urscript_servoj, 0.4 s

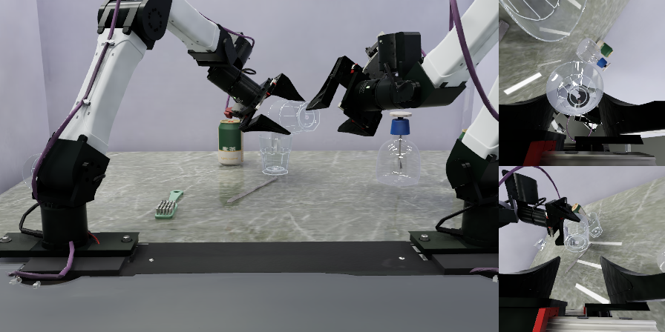R joints 25 67 21 38 -3 33, 316 -124 166, 87 48 -15, 33 -77 -54, 86. L joints -28 125 102 -29 42 -74, 396 -58 149, 9 -79 -60, 48 -49 72, 77. Camera -705 46 303, 97 -1 -23, -1 -100 0
servoj([0.4277, 1.1641, 0.3589, 0.6562, -0.0585, 0.5751]) # right
rq_move(0) # right
servoj([-0.4954, 2.1797, 1.7749, -0.5143, 0.7272, -1.2875]) # left
rq_move(27) # left

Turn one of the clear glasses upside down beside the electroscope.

servoj([0.4276, 1.1643, 0.3467, 0.6914, -0.0810, 0.5808]) # right
servoj([-0.5004, 2.1765, 1.7857, -0.4993, 0.7685, -1.3137]) # left
rq_move(73) # left
